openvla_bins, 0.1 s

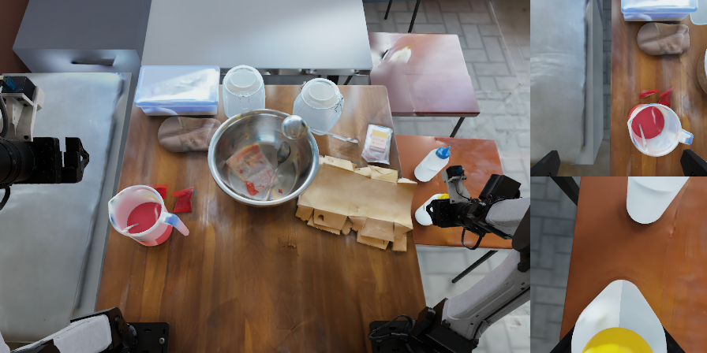R 465 84 980, -8 -5 100, 99 -7 8, 55. L -342 -29 596, -2 -8 100, 100 0 2, 95. Camera 861, 1 -41 -91

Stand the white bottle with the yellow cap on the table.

128 128 128 128 128 128 38 128 128 128 128 128 128 255
